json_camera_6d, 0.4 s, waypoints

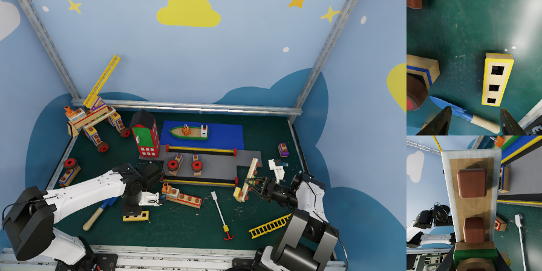R 165 171 786, -87 -24 44, 30 45 84, 31. L -265 268 837, -22 56 80, 9 83 -55, 58. Camera 901, 3 -62 -78
{"right": {"position": [0.165, 0.171, 0.786], "rotation": [0.395, -0.861, 0.320, 0.300, 0.450, 0.841], "gripper": 0.031}, "left": {"position": [-0.265, 0.268, 0.837], "rotation": [0.971, 0.053, 0.232, 0.087, 0.828, -0.554], "gripper": 0.058}}

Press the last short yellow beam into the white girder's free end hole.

{"right": {"position": [0.165, 0.171, 0.786], "rotation": [0.392, -0.866, 0.310, 0.297, 0.439, 0.848], "gripper": 0.000}, "left": {"position": [-0.281, 0.287, 0.825], "rotation": [0.952, 0.132, 0.276, 0.074, 0.775, -0.627], "gripper": 0.058}}
